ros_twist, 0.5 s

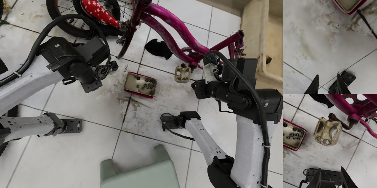R 149 -304 246, 44 1 -90, 15 -99 7, 31. L 174 121 181, 5 -6 -100, -88 -47 -2, 29. Camera 3 0 721, 22 -14 -97, -3 -99 13

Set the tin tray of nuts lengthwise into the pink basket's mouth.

right_twist: {linear: {x: 0.000, y: 0.000, z: 0.000}, angular: {x: 0.00, y: 0.00, z: 0.00}}
right_gripper: {position: 0.031}
left_twist: {linear: {x: 0.002, y: -0.002, z: 0.001}, angular: {x: 0.01, y: 0.00, z: 0.00}}
left_gripper: {position: 0.030}
